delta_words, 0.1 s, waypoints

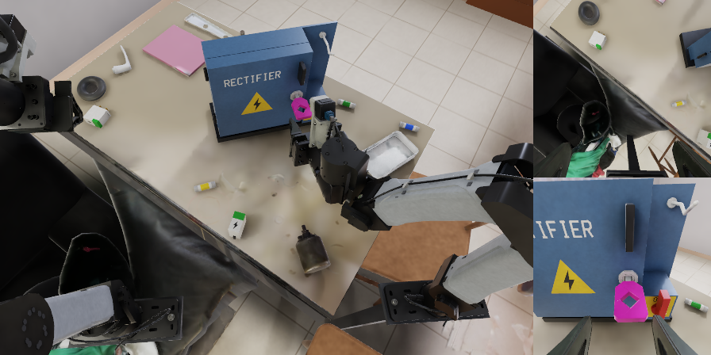R 92 537 419, -25 14 96, 97 1 25, 56. L -325 389 305, -5 89 46, 100 1 8, 92. Camera 693, 2 88 47, 100 -2 0

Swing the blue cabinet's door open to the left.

R right 9 near 7 cw 1 tipleft 1 close 1 L right 0 tipaway 0
